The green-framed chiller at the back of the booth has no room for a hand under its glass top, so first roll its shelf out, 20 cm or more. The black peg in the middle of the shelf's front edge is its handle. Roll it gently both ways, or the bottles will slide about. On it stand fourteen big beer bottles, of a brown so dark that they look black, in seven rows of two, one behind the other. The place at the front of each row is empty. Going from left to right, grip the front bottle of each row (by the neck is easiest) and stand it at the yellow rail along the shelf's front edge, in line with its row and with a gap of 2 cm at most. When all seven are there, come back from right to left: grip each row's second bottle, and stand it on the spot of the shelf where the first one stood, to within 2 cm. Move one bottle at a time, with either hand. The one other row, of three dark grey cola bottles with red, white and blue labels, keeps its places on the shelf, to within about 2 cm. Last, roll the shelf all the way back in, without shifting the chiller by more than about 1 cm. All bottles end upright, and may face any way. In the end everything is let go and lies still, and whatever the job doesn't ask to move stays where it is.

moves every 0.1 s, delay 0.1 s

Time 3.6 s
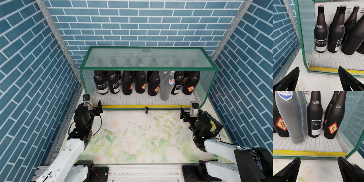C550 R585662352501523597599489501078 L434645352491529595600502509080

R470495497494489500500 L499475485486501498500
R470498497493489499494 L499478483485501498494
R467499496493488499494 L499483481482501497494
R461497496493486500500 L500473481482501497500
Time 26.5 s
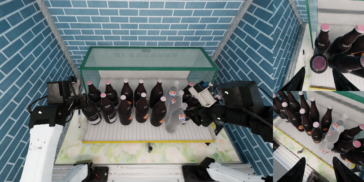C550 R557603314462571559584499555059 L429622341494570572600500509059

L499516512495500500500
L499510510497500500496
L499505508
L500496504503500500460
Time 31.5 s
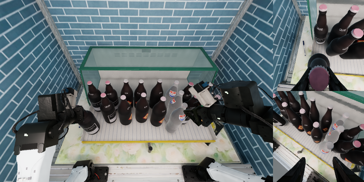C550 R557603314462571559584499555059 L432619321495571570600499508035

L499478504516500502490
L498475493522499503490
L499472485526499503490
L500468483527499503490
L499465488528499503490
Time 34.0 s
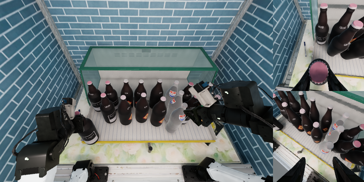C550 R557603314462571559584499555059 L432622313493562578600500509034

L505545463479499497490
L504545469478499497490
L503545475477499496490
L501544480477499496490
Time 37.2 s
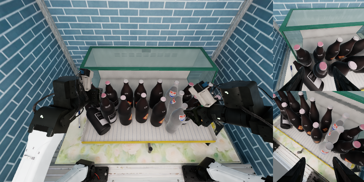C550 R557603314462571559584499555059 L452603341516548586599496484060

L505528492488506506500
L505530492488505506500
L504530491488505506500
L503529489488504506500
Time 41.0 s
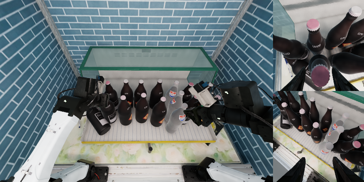C550 R557603314462571559584499555059 L456625346517572568597500476037

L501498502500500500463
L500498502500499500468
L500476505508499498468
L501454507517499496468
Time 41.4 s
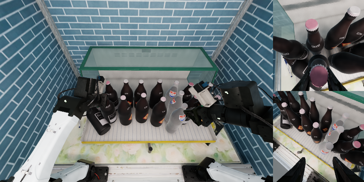C550 R557603314462571559584499555059 L457625345517572568597500476033

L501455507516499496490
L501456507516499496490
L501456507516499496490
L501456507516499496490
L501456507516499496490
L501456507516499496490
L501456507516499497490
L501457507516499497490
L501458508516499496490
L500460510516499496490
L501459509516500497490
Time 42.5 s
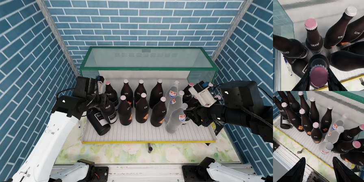C550 R557603314462571559584499555059 L457623343518572568597499476033

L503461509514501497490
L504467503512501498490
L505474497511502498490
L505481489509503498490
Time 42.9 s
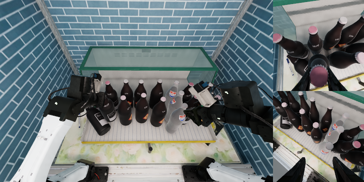C550 R557603314462571559584499555059 L456616340519568571597499475033

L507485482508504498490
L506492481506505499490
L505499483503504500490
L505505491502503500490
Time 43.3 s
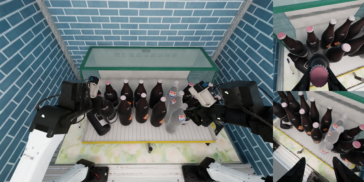C550 R557603314462571559584499555059 L457610330524563574596498471033

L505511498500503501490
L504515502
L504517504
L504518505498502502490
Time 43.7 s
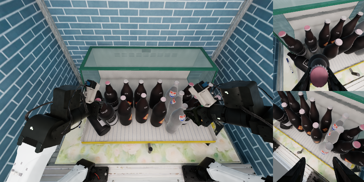C550 R557603314462571559584499555059 L458609325527561574595498468033

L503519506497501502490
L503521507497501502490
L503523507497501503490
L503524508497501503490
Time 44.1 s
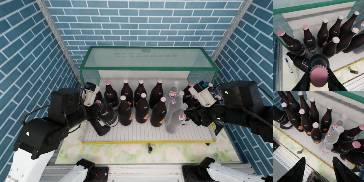C550 R557603314462571559584499555059 L458609322528560575594498466033

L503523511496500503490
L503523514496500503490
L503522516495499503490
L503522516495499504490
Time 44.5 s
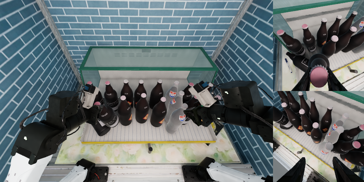C550 R557603314462571559584499555059 L458609321529560575594498465033

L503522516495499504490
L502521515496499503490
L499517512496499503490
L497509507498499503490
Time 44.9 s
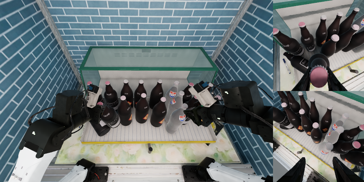C550 R557603314462571559584499555059 L460613323530562573593497464033

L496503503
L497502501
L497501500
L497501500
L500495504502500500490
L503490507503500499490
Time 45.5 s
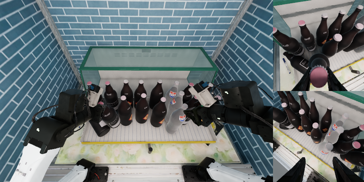C550 R557603314462571559584499555059 L459614324529563572594497465033

L506486514502500498490
L509482519502500497490
L510476524502500496490
L510468525504499494490
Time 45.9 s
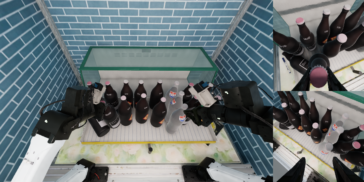C550 R557603314462571559584499555059 L461619330526570567594498465033

L509463525506499493490
L510463526507499493490
L511465525508500492490
L513466524509500491490
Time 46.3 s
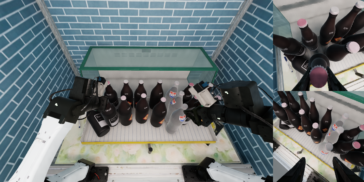C550 R557603314462571559584499555059 L460619338520574564595500469033

L512469520510500490490
L512469517511500490490
L512466514512501490490
L512466514513501490490
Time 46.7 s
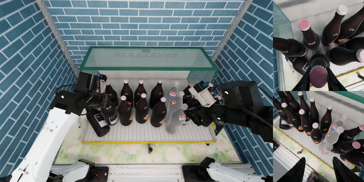C550 R557603314462571559584499555059 L459621341518577562596501471033

L512466514513501490490
L511468515513501491490
L512468513512501491490
L511471513512501492490
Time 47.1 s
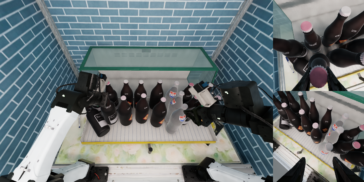C550 R557603314462571559584499555059 L459621343517576562596501472033

L511473512511501492490
L510474511511501492490
L511473511511501492490
L512473510511501492490
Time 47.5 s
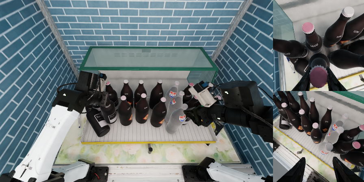C550 R557603314462571559584499555059 L458622344516576563596502473033

L513474509511502492490
L513473508511502491490
L514473508511502491490
L514473508510502491490
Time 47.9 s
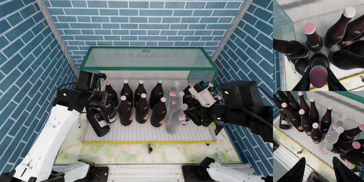C550 R557603314462571559584499555059 L458622345515576563596503473033

L513474507510502491490
L511475507510502492490
L510475508510501493490
L508475508510501494490
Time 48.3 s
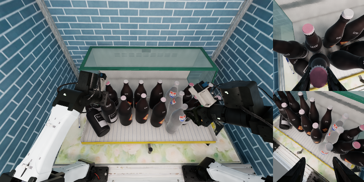C550 R557603314462571559583499555059 L459621344518576563596500473033

L505475509510500495490
L504477509510500497490
L503481509509500498490
L502486508508500498490
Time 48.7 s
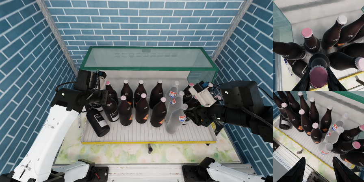C550 R557603314462571559583499555059 L460618345520573565596498473033

L501489509507500499490
L501490509507500499490
L502491510507500499490
L502491510506500499490
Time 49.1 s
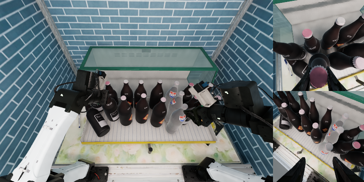C550 R557603314462571559583499555059 L460617344520573566596498473033

L502492511506500499490
L502492511506500499490
L502492511506500499490
L498498512504499499490
L494504513502497500490
L497511515500498500490
L498517517497498501490
L499523517495499502490
L499527518493499502490
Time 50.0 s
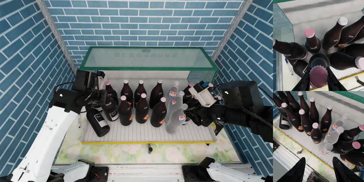C550 R557603314462571559583499555059 L459618345519573565597498474033

L500531518491499502490
L500533518490499502490
L501533516490499502490
L501531513490500502490
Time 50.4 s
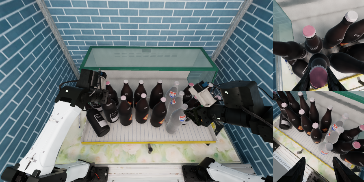C550 R557603314462571559583499555059 L459624348517578560597498475033

L501530504490500502490
L501531496490501503490
L499538487487500504490
L497545478483500505490
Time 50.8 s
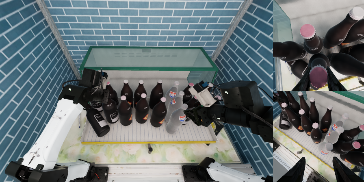C550 R557603314462571559583499555059 L459625348517579560597498475033

L496545479483500505490
L497544481482500504490
L497544483482500504490
L497544483482500504490
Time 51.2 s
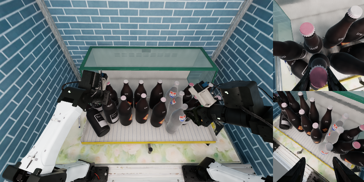C550 R557603314462571559583499555059 L459625347517578561597499475033

L496544483482500504490
L496544484481500504490
L497543484481500505490
L496543485481500505490
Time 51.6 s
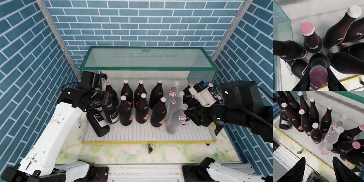C550 R557603314462571559583499555059 L459625347517577561597499475033

L497538485485500504490
L498533484489500504490
L499530483491500504490
L500525484493499504490
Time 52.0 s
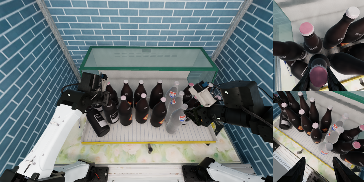C550 R557603314462571559583499555059 L459625346517575564597500474033

L500518490495499503528
L500511496497499501528
L498498496499499500525
L496489488499499500500
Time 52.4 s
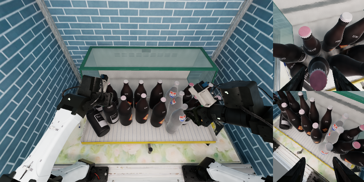C550 R557603314462571559583499555059 L461622348519569570597500474059

L489478481502499498500
L484466478506499495500
L471482478501498490500
L461503480494497486500
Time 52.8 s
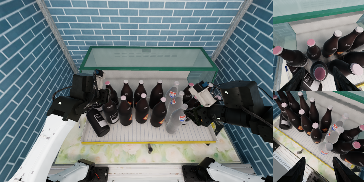C550 R557603314462571559583499555059 L458610346521557579597498476060

L469522484487499488500
L476536484484503486500
L478540484483505483500
L477539483483504483500
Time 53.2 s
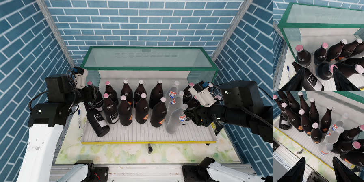C550 R557603314462571559583499555059 L443607345522551583598485484060

L478535482485505481500
L481537482485506478500
L486539484484506479500
L486544486484505475500
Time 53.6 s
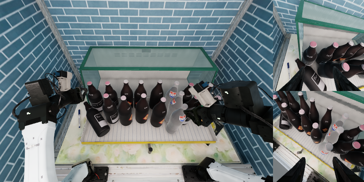C550 R557603314462571559583499555059 L427610344525548584595470490060

L487545487485505472500
L492540486486505475500
L492541489486504472500
L493542491488504469500
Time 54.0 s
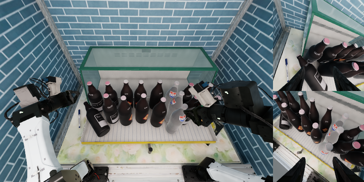C550 R557603314462571559583499555059 L419617344532546583589455491060

L490549493487502465500
L488552496488500464500
L494550499490500463494
L496547501491499463494
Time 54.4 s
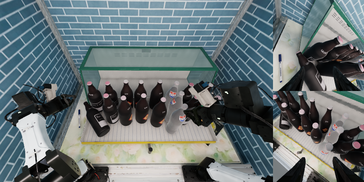C550 R557603314462571559583499555059 L411629345540543581577437496059

L502534499492499470500
L501534501492499469500
L499536502492498468500
L500534500492498471500
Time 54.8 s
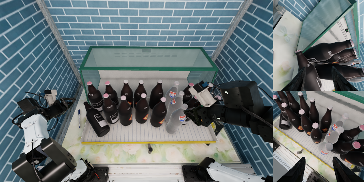C550 R557603314462571559583499555059 L407640349546534582561421498055

L501537499491498471500
L502534500492498471500
L503539502492499473494
L503543502491499475494
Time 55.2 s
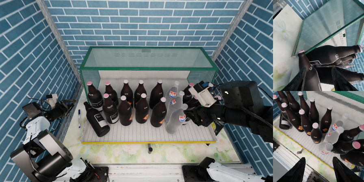C550 R557603314462571559583499555059 L405649351548528583548412502052

L505533499492500480500
L507528499493501482500
L509527499493501483500
L510532498492501483500
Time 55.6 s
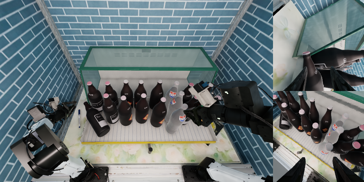C550 R557603314462571559583499555059 L403655354548524584542409502050

L511532496490501483500
L511528496491502484500
L512525496491502485500
L512526495491502485500
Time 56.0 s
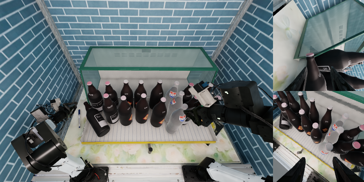C550 R557603314462571559583499555059 L402659355548522585539408502050

L513528494490502484500
L513528494490502484500
L513528494489502484500
L513525493490503485500
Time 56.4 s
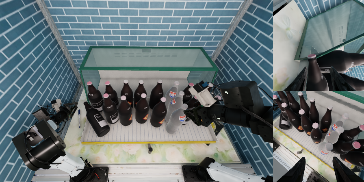C550 R557603314462571559583499555059 L402662356548521585537407502050

L513523492490503486500
L513522491490503486500
L514522490489503486500
L514522490489503486500
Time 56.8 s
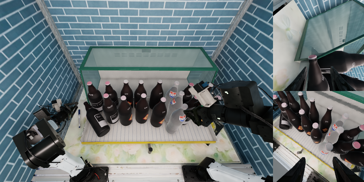C550 R557603314462571559583499555059 L402662357548520586537407501050

L514523490489503486500
L513521490489502486500
L511516491490502488500
L508510493492501491500
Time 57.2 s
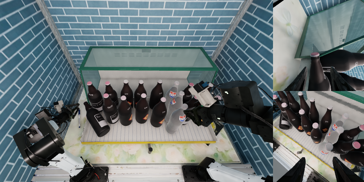C550 R557603314462571559583499555059 L404666356551521584531405505050

L506507495494501493500
L504505496495500496500
L502503498497500497500
hold
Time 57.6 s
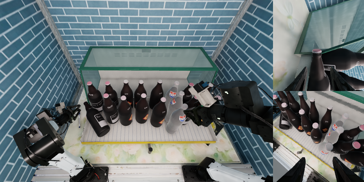C550 R557603314462571559583499555059 L405667354552522582526404509050

hold
hold
hold
hold
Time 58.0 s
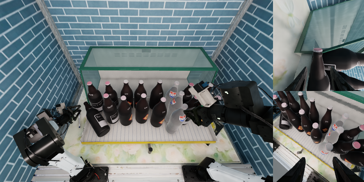C550 R557603314462571559583499555059 L406668354553522582524404511049

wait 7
L500500503501501501500
L502502505501502500500
L503503507501503499500
L504504507501504499494
L504503507501504498494
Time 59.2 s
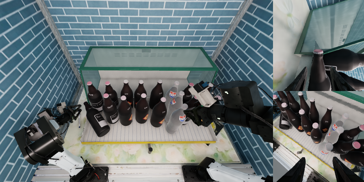C550 R557603314462571559583499555059 L406669356554522581525404510048

L504502506502504498500
L505502506502505498500
L506502506502505498500
L505501507502505498500
